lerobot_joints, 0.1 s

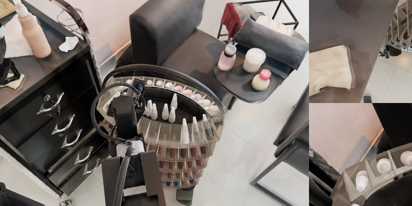R joints 31 104 47 36 3 29, 429 17 812, 83 43 -35, 26 -86 -44, 13. L joints 13 78 99 -85 5 11, 278 281 996, 45 1 -89, 2 -100 0, 92. Camera 6 -242 1522, 51 19 -84, 35 -94 0
{"right_j1.pos": 30.8, "right_j2.pos": 104.0, "right_j3.pos": 46.9, "right_j4.pos": 36.1, "right_j5.pos": 3.4, "right_j6.pos": 29.2, "right_grip.pos": 14, "left_j1.pos": 12.9, "left_j2.pos": 78.4, "left_j3.pos": 98.9, "left_j4.pos": -84.5, "left_j5.pos": 5.5, "left_j6.pos": 10.9, "left_grip.pos": 100}

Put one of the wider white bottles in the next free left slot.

{"right_j1.pos": 30.3, "right_j2.pos": 103.3, "right_j3.pos": 49.1, "right_j4.pos": 30.2, "right_j5.pos": -3.4, "right_j6.pos": 30.6, "right_grip.pos": 9, "left_j1.pos": 12.9, "left_j2.pos": 78.4, "left_j3.pos": 98.9, "left_j4.pos": -84.5, "left_j5.pos": 5.5, "left_j6.pos": 10.9, "left_grip.pos": 100}
